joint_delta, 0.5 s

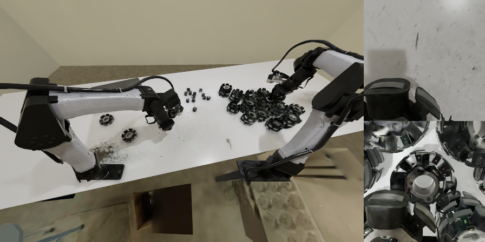R joints -23 122 112 -76 -4 -43, 400 -556 123, 10 5 -99, 35 -94 -1, 34. L joints -55 108 81 -54 -1 -3, 223 85 80, 11 -13 -98, -78 -62 -1, 35. Camera -61 1 573, 54 1 -84, 0 -100 -1

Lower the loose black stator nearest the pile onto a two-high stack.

R463535561494477464466 L455613656491506521465
